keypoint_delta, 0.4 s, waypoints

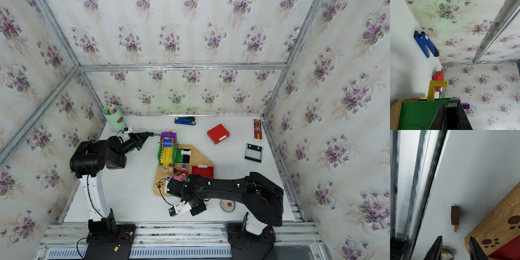R 7 820 229, 8 100 4, -39 0 92, 31. L -277 759 603, 74 -1 67, 0 -100 -2, 14. Camera 887, 0 77 64, 100 0 0

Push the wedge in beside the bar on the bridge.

R500500500502500495498500503 L517499496499516502499488501
